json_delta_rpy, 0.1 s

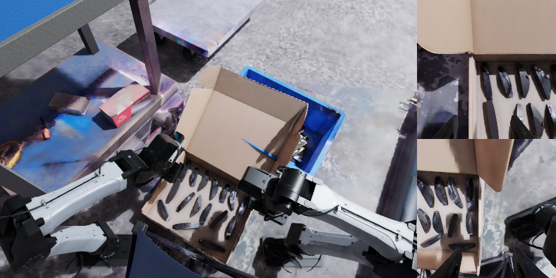R 86 -186 175, 12 1 -99, -45 -89 -6, 60. L 242 94 134, 43 -28 -86, -53 -85 1, 60. Camera -92 -16 884, 51 -1 -86, 0 -100 1

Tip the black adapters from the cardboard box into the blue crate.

{"right": {"position": {"x": -1.2, "y": 9.9, "z": -5.1}, "rotation": {"roll": 0.1, "pitch": 1.0, "yaw": -0.2}, "grip": 0.63}, "left": {"position": {"x": -10.4, "y": 9.3, "z": -2.6}, "rotation": {"roll": 0.7, "pitch": 1.0, "yaw": 0.1}, "grip": 0.63}}
